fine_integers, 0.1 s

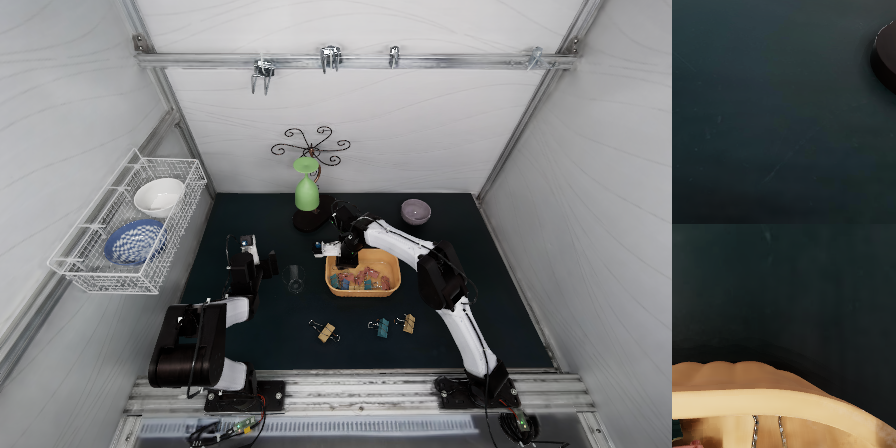R 395 50 48, 14 27 -95, 99 0 14, 42. L 382 319 102, 91 5 -42, 8 -99 7, 88. Camera -133 78 880, 64 -1 -77, -1 -100 1
39492,5036,4755,-21109,-21521,-4462,4204,38235,31915,10219,26315,1690,16812,8787

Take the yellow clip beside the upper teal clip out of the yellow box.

39476,5303,4050,-21043,-21659,-4784,4248,38244,31918,10237,26310,1687,16821,8800
